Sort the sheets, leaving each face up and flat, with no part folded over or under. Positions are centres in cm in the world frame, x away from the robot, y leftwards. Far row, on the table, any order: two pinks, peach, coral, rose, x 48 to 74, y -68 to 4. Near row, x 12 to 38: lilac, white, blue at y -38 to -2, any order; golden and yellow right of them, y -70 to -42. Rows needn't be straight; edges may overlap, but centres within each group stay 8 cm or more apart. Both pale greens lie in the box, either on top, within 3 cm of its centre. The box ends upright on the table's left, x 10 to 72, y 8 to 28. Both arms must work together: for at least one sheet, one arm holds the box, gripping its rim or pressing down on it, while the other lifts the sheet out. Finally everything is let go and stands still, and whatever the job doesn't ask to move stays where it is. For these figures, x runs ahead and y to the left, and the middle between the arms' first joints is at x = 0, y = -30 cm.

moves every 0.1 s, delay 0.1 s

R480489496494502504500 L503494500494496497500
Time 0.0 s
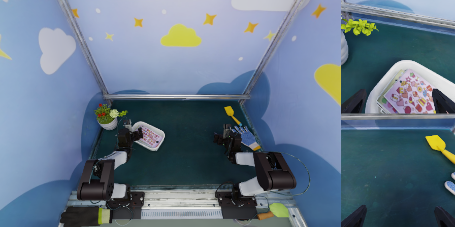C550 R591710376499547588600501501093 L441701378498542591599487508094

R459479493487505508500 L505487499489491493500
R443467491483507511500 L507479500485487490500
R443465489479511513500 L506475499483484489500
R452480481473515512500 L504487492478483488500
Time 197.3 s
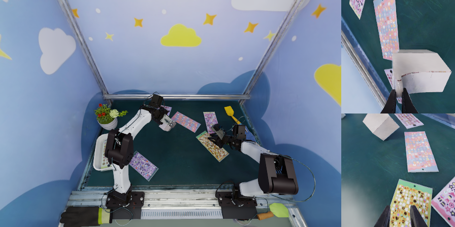C550 R566703364432555549560503580028 L497691390541582541445558440009

L488509441495496506500
L487511440494496506500
L485515445494496506500
L482520450493495507500
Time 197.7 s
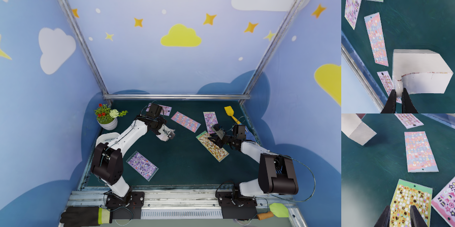C550 R566703364432555549560503580028 L494689368539583539443555439009

L479527464493495506500
L477531475494495506500
L475531493495496505500
L474527507496496504500
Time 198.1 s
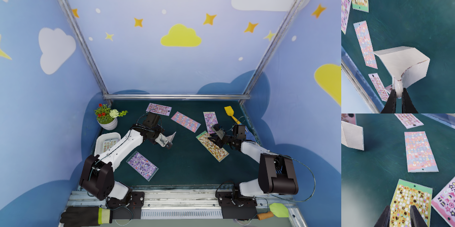C550 R566703364432555549560503580028 L490693357536586536442551437009

L473521520498497503500
L475522522497499503500
L478524521496501503500
L480523522495502503500
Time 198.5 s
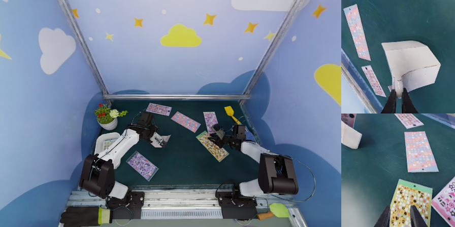C550 R566703364432555549560503580028 L480697363532587537444549433009

L492520523496502502500
L504521522496502502500
L515525519495502503500
L521528518495502503500
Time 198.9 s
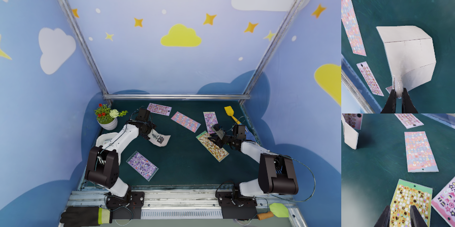C550 R566703364432555549560503580028 L478700370531588537443548433009

L523531518494501504500
L520533519493499506500
L518535520492497507500
L516537520492496508500
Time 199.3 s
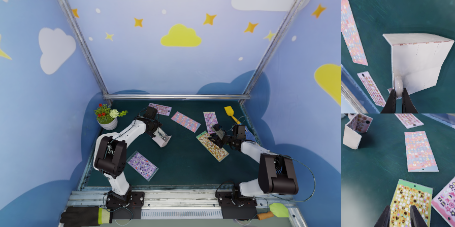C550 R566703364432555549560503580028 L487706377531589532439545435009

L513538517490496509500
L511539514488496510500
L508539512487496511500
L507539509485496513500
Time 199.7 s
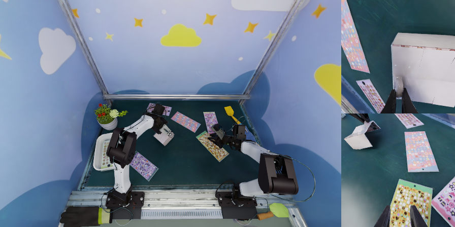C550 R566703364432555549560503580028 L493711384528591529438540433009

L501534501487496511500
L496529494489497509500
L490525488491497507500
L490523490492497507500
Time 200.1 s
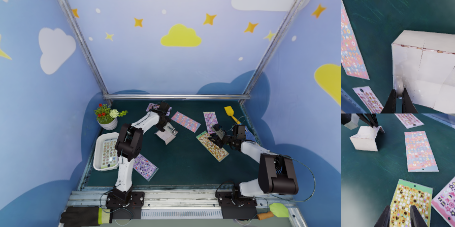C550 R566703364432555549560503580028 L497714388524594525436534431009

L491522492493497506500
L492522492493497506500
L493520493494497505500
L495514495496498504500
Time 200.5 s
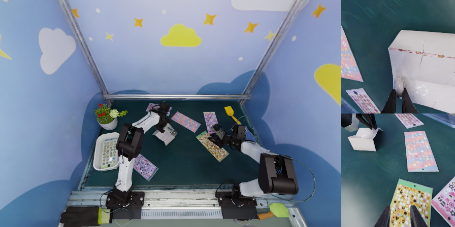C550 R566703364432555549560503580028 L495717386520596521436530429009

L498506498
hold
hold
hold
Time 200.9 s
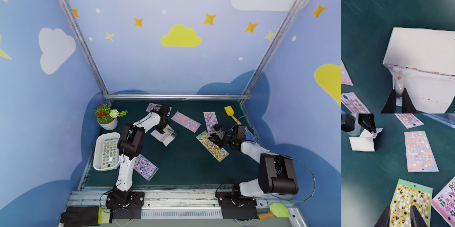C550 R566703364432555549560503580028 L494720385517597519437526427009

hold
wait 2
L495502507
L490505513499501500500
L484506518
